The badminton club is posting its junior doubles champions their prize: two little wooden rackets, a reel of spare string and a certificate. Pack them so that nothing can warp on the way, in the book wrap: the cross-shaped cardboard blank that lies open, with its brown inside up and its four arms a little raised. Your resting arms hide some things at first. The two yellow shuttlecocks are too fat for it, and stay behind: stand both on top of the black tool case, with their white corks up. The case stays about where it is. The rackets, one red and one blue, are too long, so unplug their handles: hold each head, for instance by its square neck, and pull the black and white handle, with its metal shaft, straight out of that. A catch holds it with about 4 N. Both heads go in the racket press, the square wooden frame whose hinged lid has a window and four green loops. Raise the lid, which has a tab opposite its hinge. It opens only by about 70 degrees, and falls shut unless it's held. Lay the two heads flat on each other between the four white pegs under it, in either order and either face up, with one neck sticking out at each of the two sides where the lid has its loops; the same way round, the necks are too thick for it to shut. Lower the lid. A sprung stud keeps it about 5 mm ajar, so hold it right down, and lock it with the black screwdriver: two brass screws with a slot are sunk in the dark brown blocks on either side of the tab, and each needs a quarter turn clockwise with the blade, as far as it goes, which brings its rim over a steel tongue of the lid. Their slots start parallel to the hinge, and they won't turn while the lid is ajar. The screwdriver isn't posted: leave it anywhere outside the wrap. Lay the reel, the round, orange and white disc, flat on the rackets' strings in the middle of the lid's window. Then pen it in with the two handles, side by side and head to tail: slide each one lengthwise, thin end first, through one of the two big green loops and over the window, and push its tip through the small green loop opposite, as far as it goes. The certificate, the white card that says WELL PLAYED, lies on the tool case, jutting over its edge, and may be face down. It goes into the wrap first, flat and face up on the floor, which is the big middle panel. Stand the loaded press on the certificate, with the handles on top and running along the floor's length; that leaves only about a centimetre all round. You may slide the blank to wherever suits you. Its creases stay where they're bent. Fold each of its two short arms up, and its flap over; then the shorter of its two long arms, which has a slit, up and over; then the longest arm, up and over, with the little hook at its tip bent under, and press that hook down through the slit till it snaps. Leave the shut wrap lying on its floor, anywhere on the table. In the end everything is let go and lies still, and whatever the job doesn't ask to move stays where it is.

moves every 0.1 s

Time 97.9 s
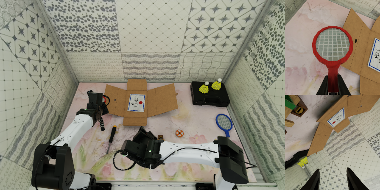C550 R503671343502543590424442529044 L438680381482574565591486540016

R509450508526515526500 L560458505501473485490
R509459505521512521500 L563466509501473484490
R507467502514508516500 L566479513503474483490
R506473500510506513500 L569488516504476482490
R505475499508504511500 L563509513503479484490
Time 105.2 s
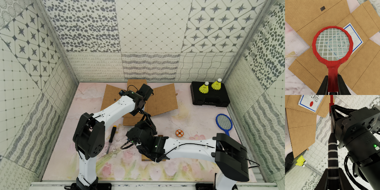C550 R504664358505520598441422519018 L485684386483584552565470570016

R514481497503504503490 L485504507501496505490
R513481496502503503490 L487503507501497504490
R514482494502502502490 L489502506501497503490
R514482492501501501490 L491502505501498503490
R513484491500500501490 L494501505501499502490
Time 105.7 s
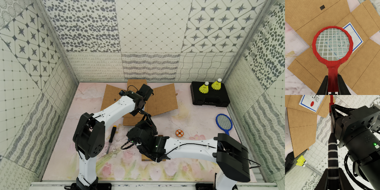C550 R505664357505521598441422520018 L486684386484584552565470569016

R513486490500499501490 L496500504501500501490
R513488490 L496500503
R511490489499499501490 L497500503500500501490
R512492489 L497500504
R513493489 L496500504
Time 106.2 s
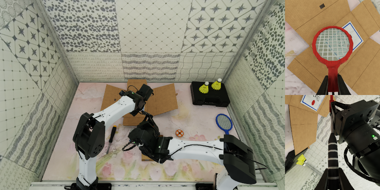C550 R507662355504522597441422520018 L486685386484584552565470569016

R514495490 L496500505
R515497490 L495500506
R515498490 L495500506
R513498491 L495500506
R509493493 L495500506
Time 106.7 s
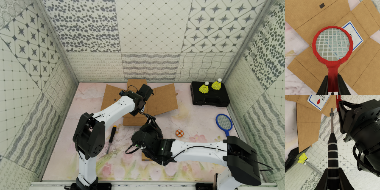C550 R510665353504524597438425521018 L486685386485584551565470569016

R506488494502500505490 L495500506
R505486495502501506490 L496500506
R505486496502501506490 L498500505
R505486496502501505490 L500500504
R505487497502501505490 L501500503
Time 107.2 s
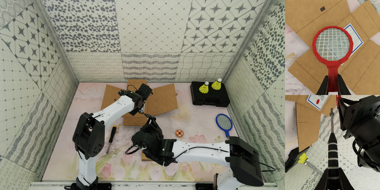C550 R511662352504524597440423521018 L485684387483584552566470569016

R504492498502501503490 L501501502
R502499499 L501501502
R500502500 L501501501
R499501500
R498501500 L501502500
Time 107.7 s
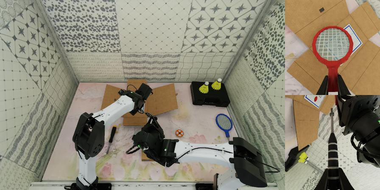C550 R512661352504522597441422520018 L485684387483583553565469569016

R498501500 L500503500
L500502500
hold
R499502501
R499502501
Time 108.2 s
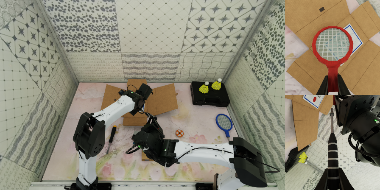C550 R512661352504522597442421520018 L485685387483584552565470569016

R499502501
R500502500
R500502500
R518508494492502504490 L498489492499508501490
R536515487484504509490 L496479484499515502490
R551503482480505519490 L490461472500520501490
R558486478478506529490 L486444462502522499490
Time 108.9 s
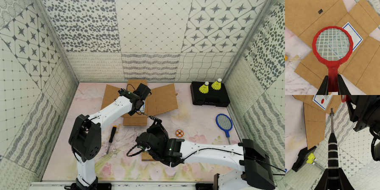C550 R520661348504533594451418530018 L483679384487583554574472561016

R560482480477506537490 L485433459504524497490
R556487480474505540490 L486435457504526497490
R550504482471502542490 L495440458505532497490
R545518482468499542490 L504443460506539496490
R541531483468496542490 L505451452510547495490
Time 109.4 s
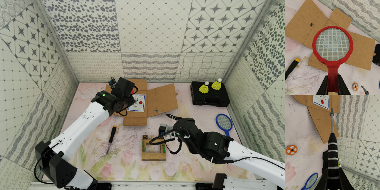C550 R542654345492551585496414551018 L478653372507577564586462535016

R535533484469494543490 L502457444513553494490
R535532490475495542490 L497473434516558494490
R535528496480496542490 L499483432518561493490
R538528506486499539490 L500500432520563495490
R539526514491500536490 L502507433523564495490
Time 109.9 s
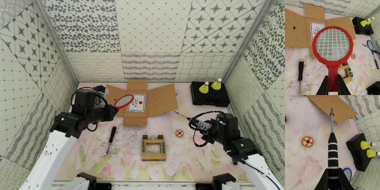C550 R575671347479567571549444567017 L467644350549565559587459473016

R534530519495499532490 L498517440525560497490
R530535523496498530490 L494521446528556497490
R524542523496497528490 L493531463527548496490
R522543523497497527490 L492539477525541495490
R524544524498499524490 L497553484522537493490
